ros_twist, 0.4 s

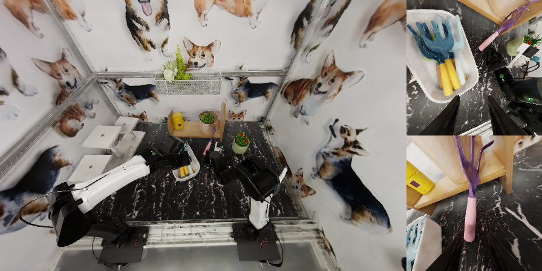R 424 -117 53, 89 16 -43, -5 -90 -44, 43. L 296 24 176, 41 -38 -83, 6 -90 44, 45. Camera -50 -55 790, 65 -2 -76, -3 -100 0

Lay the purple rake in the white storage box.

right_twist: {linear: {x: 0.003, y: 0.000, z: 0.002}, angular: {x: 0.01, y: -0.01, z: -0.01}}
right_gripper: {position: 0.042}
left_twist: {linear: {x: 0.000, y: 0.000, z: -0.001}, angular: {x: 0.00, y: 0.00, z: 0.00}}
left_gripper: {position: 0.046}
